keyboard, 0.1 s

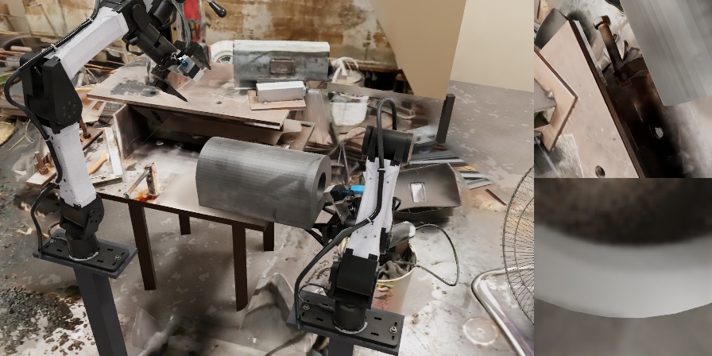R 121 851 1041, -83 12 54, 54 -8 84, 83. L -176 532 1163, 59 78 20, -60 60 -53, 92. Camera 845, 0 57 82, 100 0 0

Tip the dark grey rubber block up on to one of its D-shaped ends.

R> r5 x1
